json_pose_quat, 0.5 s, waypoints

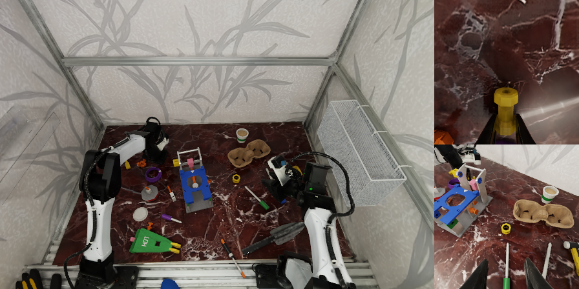R 284 -257 199, 66 56 -50, 64 -77 0, 42. L 486 197 19, 23 -8 -97, -32 -95 0, 21. Camera -121 -72 892, 63 0 -78, -1 -100 0
{"right": {"position": [0.284, -0.257, 0.199], "rotation": [0.170, -0.814, -0.298, -0.469], "gripper": 0.042}, "left": {"position": [0.486, 0.197, 0.019], "rotation": [0.020, 0.979, -0.162, 0.123], "gripper": 0.021}}

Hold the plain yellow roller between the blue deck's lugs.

{"right": {"rotation": [0.170, -0.814, -0.297, -0.469]}, "left": {"position": [0.456, 0.224, 0.064], "rotation": [0.025, 0.974, -0.190, 0.123], "gripper": 0.000}}
